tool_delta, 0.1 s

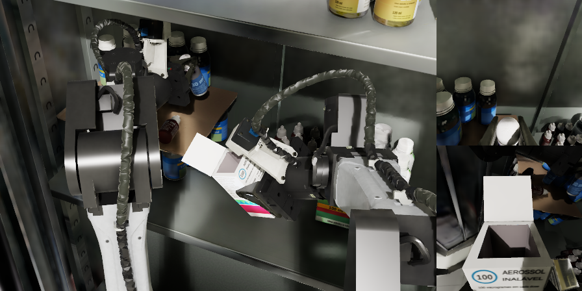R 49 536 603, -65 51 56, 44 -34 83, 50. L -56 479 852, 50 -3 87, 85 -14 -50, 23. Camera 709, 0 62 79, 100 0 0

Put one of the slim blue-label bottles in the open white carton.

R500500500500500500493 L546522453492533490493
